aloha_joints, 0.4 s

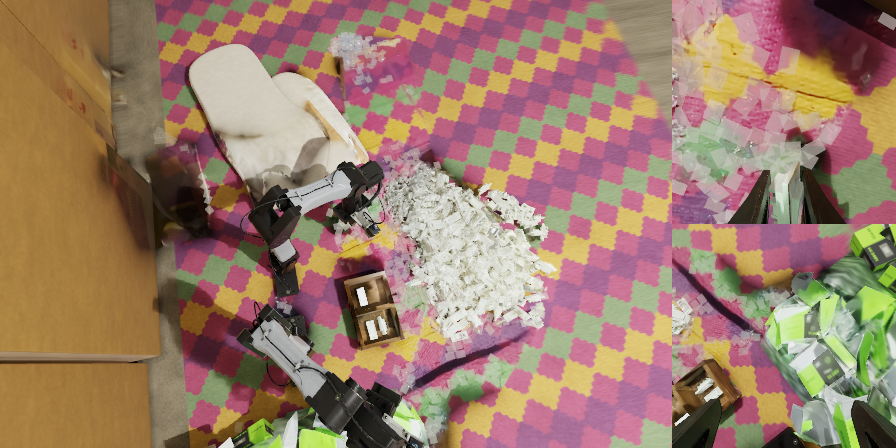R joints -52 76 98 -84 -7 -11, 184 -335 313, 38 -29 -88, -62 -78 -1, 92. L joints 25 89 63 -66 12 89, 244 211 96, 6 -20 -98, -89 -45 4, 24. Camera 107 -188 1292, 6 32 -95, 98 -20 0
[0.441, 1.557, 1.102, -1.153, 0.211, 1.548, 0.26, -0.904, 1.325, 1.711, -1.473, -0.115, -0.200, 1.00]

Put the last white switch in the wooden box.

[0.168, 1.474, 1.053, -1.125, 0.209, 1.381, 0.00, -0.904, 1.325, 1.711, -1.473, -0.115, -0.200, 1.00]
